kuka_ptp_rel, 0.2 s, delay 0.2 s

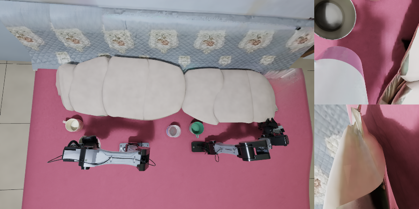R joints -82 104 57 9 -61 58, 204 -643 123, 92 -26 -30, -28 12 -95, 41. L joints 85 73 86 -90 17 -15, 69 466 250, 31 17 -93, 94 11 33, 6. Camera 117 200 1220, 15 -9 -98, -1 -100 9

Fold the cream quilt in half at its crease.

R: PTP_REL {A1 0.22, A2 -0.51, A3 -0.25, A4 0.42, A5 0.55, A6 1.01}
R: GRIP(0.0)
L: PTP_REL {A1 2.20, A2 0.44, A3 -2.37, A4 1.85, A5 -1.75, A6 3.13}
L: GRIP(0.0)
